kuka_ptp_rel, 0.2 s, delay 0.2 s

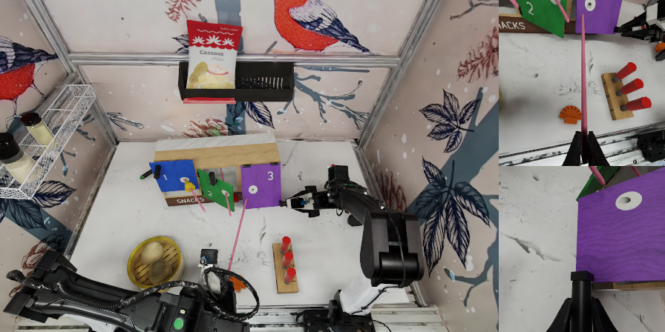R joints -3 96 56 -28 -53 -102, 346 -190 114, 26 79 -56, 85 9 51, 18. L joints -102 81 68 -66 -49 -94, 71 16 212, 72 -26 -65, -14 -96 23, 5. Camera -116 -31 883, 63 -2 -77, -1 -100 2

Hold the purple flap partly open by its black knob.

R: PTP_REL {A1 -0.13, A2 -0.86, A3 -0.32, A4 -0.69, A5 -0.04, A6 -0.20}
R: GRIP(0.0)
L: PTP_REL {A1 0.37, A2 0.00, A3 -0.27, A4 0.55, A5 -0.02, A6 0.38}
L: GRIP(0.0)
